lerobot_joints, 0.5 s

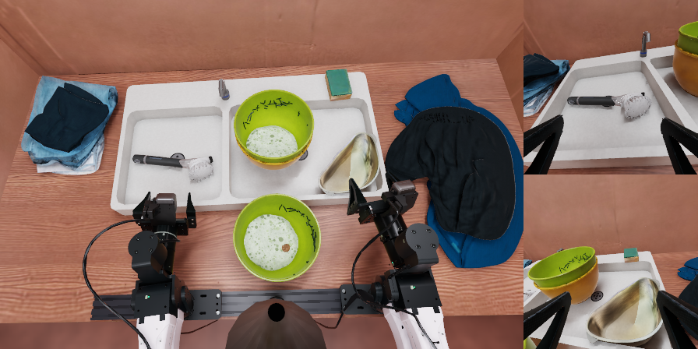R joints 3 15 6 3 -9 7, 253 -214 211, 98 20 -9, 18 -97 -14, 91. L joints 6 12 2 -4 4 10, 247 266 162, 97 4 -25, 0 -99 -16, 91. Camera 3 19 887, 38 2 -93, -3 -100 -4
{"right_j1.pos": 3.1, "right_j2.pos": 14.6, "right_j3.pos": 5.9, "right_j4.pos": 3.3, "right_j5.pos": -9.5, "right_j6.pos": 7.2, "right_grip.pos": 100, "left_j1.pos": 6.2, "left_j2.pos": 12.5, "left_j3.pos": 1.7, "left_j4.pos": -4.2, "left_j5.pos": 3.8, "left_j6.pos": 10.5, "left_grip.pos": 100}

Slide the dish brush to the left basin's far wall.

{"right_j1.pos": 3.6, "right_j2.pos": 40.7, "right_j3.pos": 25.0, "right_j4.pos": 8.3, "right_j5.pos": -6.4, "right_j6.pos": 5.0, "right_grip.pos": 100, "left_j1.pos": 10.1, "left_j2.pos": 34.2, "left_j3.pos": 13.2, "left_j4.pos": -5.3, "left_j5.pos": 11.4, "left_j6.pos": 17.2, "left_grip.pos": 100}
